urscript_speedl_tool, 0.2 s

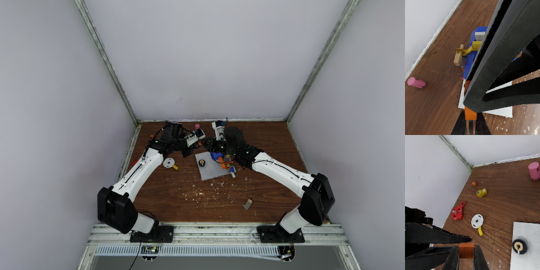R -1 631 481, -72 40 56, 66 62 42, 17. L -38 657 480, 66 62 43, 39 21 -90, 12. Camera 910, -1 77 64, 100 2 0

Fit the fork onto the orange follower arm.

speedl(in_tool([0.073, 0.049, -0.025, -0.51, 0.01, -0.20]), a=5) # right
rq_move(249) # right
speedl(in_tool([0.002, 0.003, -0.080, 0.00, 0.00, 0.00]), a=5) # left
rq_move(224) # left
